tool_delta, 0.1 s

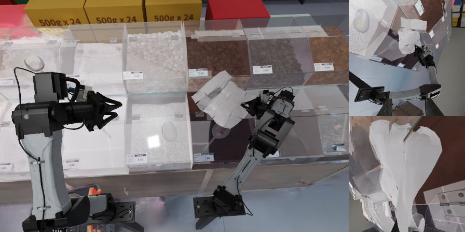R 345 833 609, -62 52 59, 51 84 -20, 11. L -185 516 364, 64 58 50, 45 -81 37, 40. Camera 1064, 0 84 55, 100 1 0

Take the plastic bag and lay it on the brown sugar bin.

R508498496501501498489 L500500500500500500501
